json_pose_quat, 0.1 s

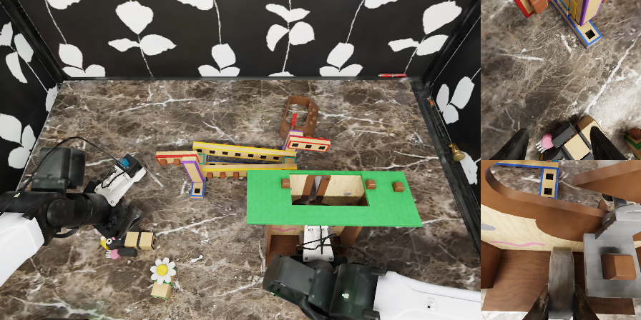R 178 -129 68, 63 -2 -78, -2 -100 1, 22. L 264 248 95, 39 -30 -87, -61 -79 0, 62. Camera 1 5 712, 53 1 -85, 0 -100 -1
{"right": {"position": [0.178, -0.129, 0.068], "rotation": [0.009, 0.942, -0.007, 0.335], "gripper": 0.022}, "left": {"position": [0.264, 0.248, 0.095], "rotation": [0.081, 0.914, -0.314, 0.242], "gripper": 0.062}}

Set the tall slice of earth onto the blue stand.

{"right": {"position": [0.185, -0.092, 0.086], "rotation": [0.010, 0.926, -0.029, 0.375], "gripper": 0.000}, "left": {"position": [0.264, 0.249, 0.095], "rotation": [0.080, 0.914, -0.314, 0.243], "gripper": 0.064}}
